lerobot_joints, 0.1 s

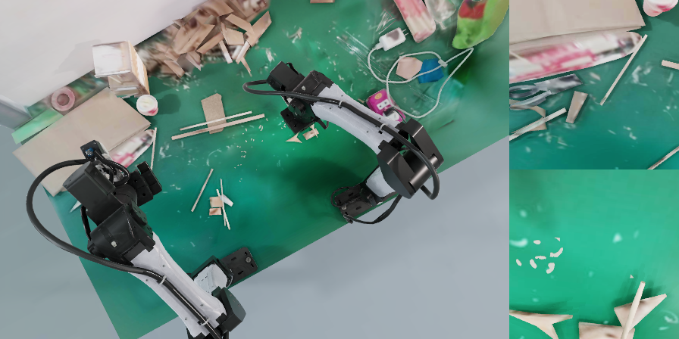R joints 18 92 61 -62 1 11, 247 -148 68, -3 -1 -100, 13 -99 1, 23. L joints 12 78 99 -85 6 11, 276 273 301, 46 1 -89, 0 -100 -1, 92. Camera 87 71 1225, 9 -5 -99, -48 -88 0
{"right_j1.pos": 18.3, "right_j2.pos": 91.6, "right_j3.pos": 61.1, "right_j4.pos": -61.8, "right_j5.pos": 0.5, "right_j6.pos": 11.3, "right_grip.pos": 25, "left_j1.pos": 12.1, "left_j2.pos": 77.5, "left_j3.pos": 98.8, "left_j4.pos": -84.5, "left_j5.pos": 5.6, "left_j6.pos": 10.9, "left_grip.pos": 100}

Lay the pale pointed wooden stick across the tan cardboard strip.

{"right_j1.pos": 15.8, "right_j2.pos": 88.9, "right_j3.pos": 58.1, "right_j4.pos": -60.5, "right_j5.pos": 0.4, "right_j6.pos": 13.8, "right_grip.pos": 26, "left_j1.pos": 12.1, "left_j2.pos": 77.5, "left_j3.pos": 98.8, "left_j4.pos": -84.5, "left_j5.pos": 5.6, "left_j6.pos": 10.9, "left_grip.pos": 100}
